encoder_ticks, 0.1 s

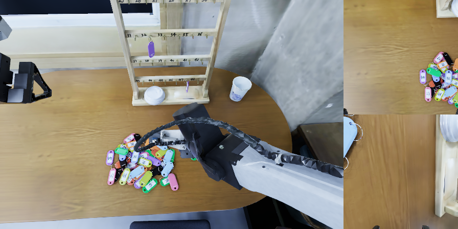R joints 37 82 39 -8 15 -58, 308 -48 81, 65 17 -74, 76 -6 65, 36. L joints 13 76 98 -85 6 12, 269 273 310, 46 0 -89, 0 -100 0, 93. Camera 55 3 548, 56 -2 -83, -2 -100 1
2473,2982,2494,1962,2221,1387,36,2197,2916,3164,1081,2121,2180,93

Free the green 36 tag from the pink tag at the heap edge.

2447,2959,2542,1786,2076,1317,35,2197,2916,3164,1081,2121,2180,93
